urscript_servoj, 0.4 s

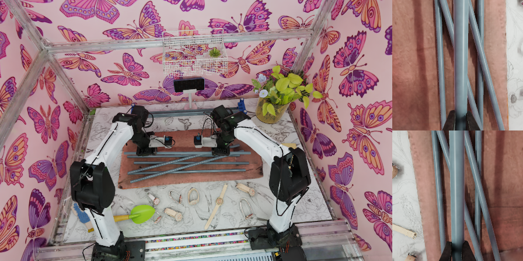R joints 25 107 91 -64 -14 -59, 338 -103 129, 4 29 -96, 100 -9 2, 12. L joints -15 112 98 -72 16 79, 362 155 127, -1 -29 -96, -100 9 -2, 12. Camera -97 1 943, 56 -4 -83, -8 -100 -1
servoj([0.4445, 1.8690, 1.5906, -1.1185, -0.2356, -1.0223]) # right
rq_move(223) # right
servoj([-0.2687, 1.9522, 1.7055, -1.2482, 0.2783, 1.3831]) # left
rq_move(223) # left

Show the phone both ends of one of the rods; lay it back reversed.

servoj([0.4431, 1.8585, 1.5931, -1.1288, -0.2348, -1.0222]) # right
rq_move(255) # right
servoj([-0.2781, 1.9443, 1.7353, -1.2810, 0.2708, 1.3717]) # left
rq_move(121) # left
